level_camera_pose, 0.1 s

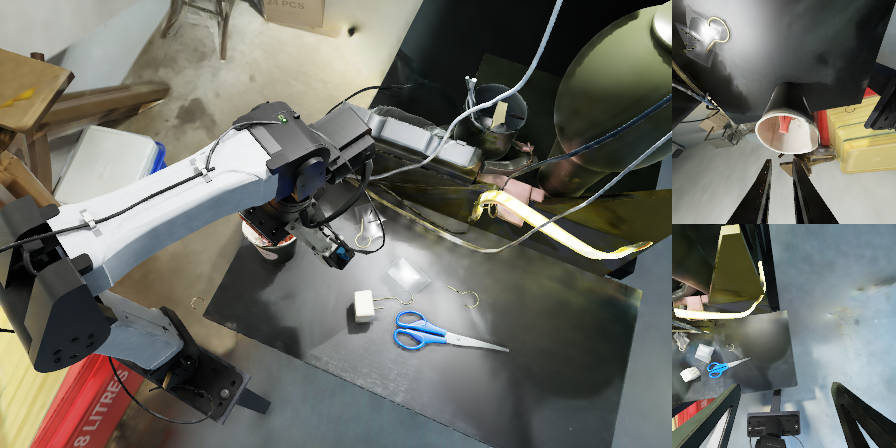R 388 505 70, 25 88 41, 86 -1 -51, 92. L -87 666 296, -21 96 21, -64 3 -77, 22. Camera 814, -1 92 39, 100 1 0
R597626268525588541586499449092 L478667324479596521436503423022

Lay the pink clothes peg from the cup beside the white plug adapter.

L478670324477595522431500427021
